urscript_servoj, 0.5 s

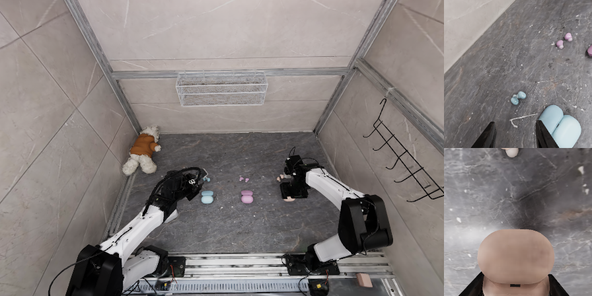R joints 9 90 57 -54 2 7, 270 -269 62, 5 -2 -100, 2 -100 2, 60. L joints -18 65 33 -3 12 34, 315 159 144, 68 -47 -56, -71 -62 -34, 39. Camera -92 46 875, 63 0 -77, -1 -100 -1
servoj([0.1576, 1.5632, 0.9953, -0.9511, 0.0361, 0.1218]) # right
rq_move(92) # right
servoj([-0.3205, 1.1397, 0.5693, -0.0513, 0.2103, 0.5884]) # left
rq_move(147) # left

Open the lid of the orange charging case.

servoj([0.1513, 1.5506, 0.9971, -0.9147, 0.0226, 0.1368]) # right
rq_move(133) # right
servoj([-0.3189, 1.1470, 0.5577, -0.0452, 0.2090, 0.5924]) # left
